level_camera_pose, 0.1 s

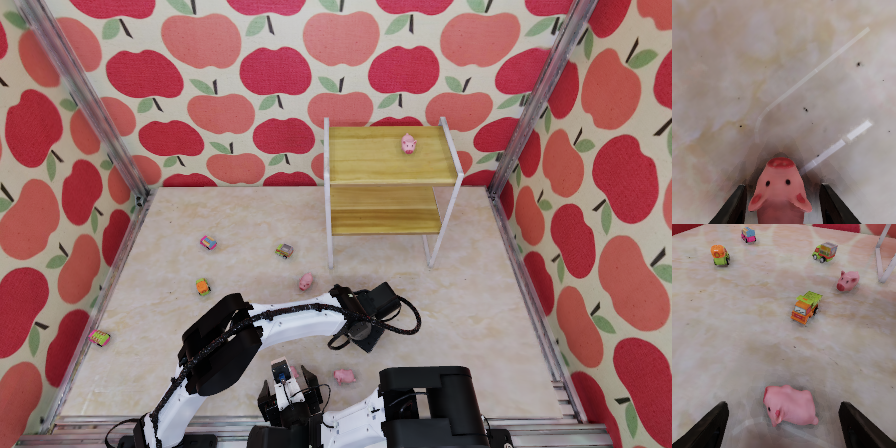R -111 841 243, -32 45 83, 93 -1 36, 80. L 66 872 361, 18 95 25, 79 1 -61, 53. Camera 890, 0 78 63, 100 0 0
R472710311468545583593499536080 L517718340518595525579501439053

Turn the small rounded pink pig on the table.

R472710311468545583593499536081 L517719342519595526580500440051
